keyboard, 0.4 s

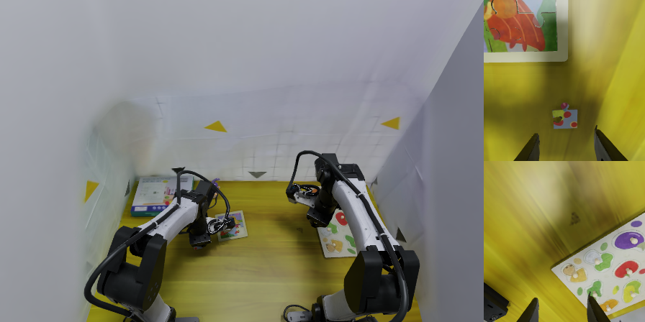R 247 739 354, 0 100 2, 53 -2 85, 38. L -122 847 334, 3 100 -1, 21 -2 -98, 44. Camera 903, 1 78 62, 100 -2 0

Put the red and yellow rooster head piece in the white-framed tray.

R> x1 L> a6 f18 s1
